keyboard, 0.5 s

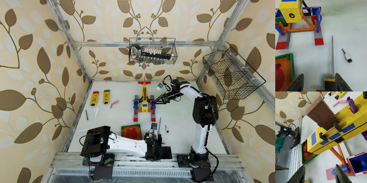R 126 699 480, -89 42 -15, 18 65 74, 46. L 86 740 264, 16 57 81, 99 -5 -16, 49. Camera 871, -2 77 64, 100 2 0

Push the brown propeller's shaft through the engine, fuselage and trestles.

L> d20 f15 s47 k2 e3 x1
